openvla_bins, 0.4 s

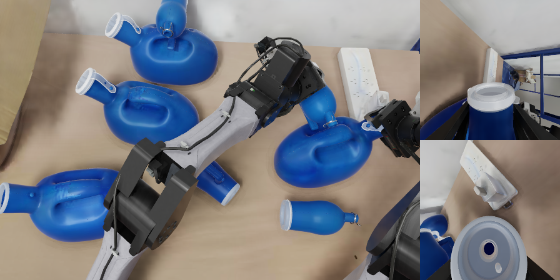R 366 -31 866, -24 -13 96, 63 73 26, 54. L 210 -124 852, 60 -25 76, 61 -46 -64, 62. Camera 853, 5 -46 -89

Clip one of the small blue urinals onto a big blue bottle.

127 128 128 128 128 128 38 128 128 128 128 128 128 60
